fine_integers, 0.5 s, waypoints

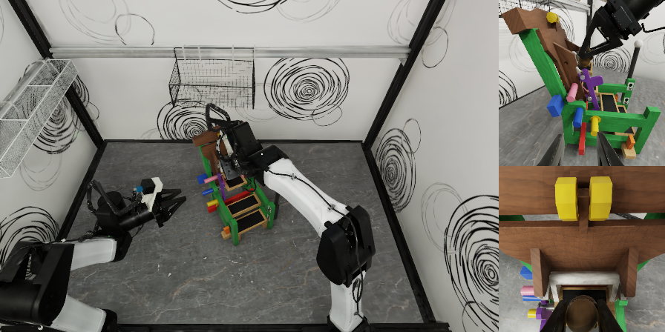R 436 -9 237, 62 34 -71, 47 -88 -1, 28. L 346 144 190, 55 -83 -5, -83 -55 1, 33. Camera -125 -53 897, 64 -1 -77, -1 -100 1
43635,-899,23666,-26616,-6570,-10884,2790,34608,14398,18991,16721,-8875,15865,3279

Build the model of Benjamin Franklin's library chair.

43647,-963,23287,-26666,-6494,-10894,0,34607,14398,18989,16728,-8870,15853,3378
